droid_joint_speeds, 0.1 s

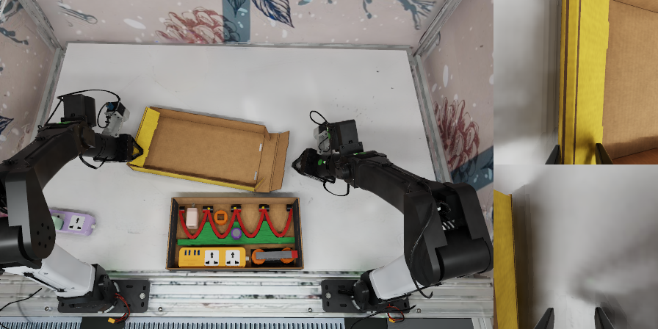R joints 13 96 46 -12 -21 28, 326 -168 22, 32 45 -83, -10 -86 -50, 33. L joints 6 100 58 -31 23 6, 356 273 41, 30 -37 -88, -12 -93 35, 27. Camera -12 -4 847, 38 -2 -92, 0 -100 2

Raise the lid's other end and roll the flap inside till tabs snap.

[-0.01, 0.00, 0.01, -0.02, -0.02, -0.04, 0.64, 0.00, 0.00, 0.00, 0.00, 0.00, 0.00, 0.72]
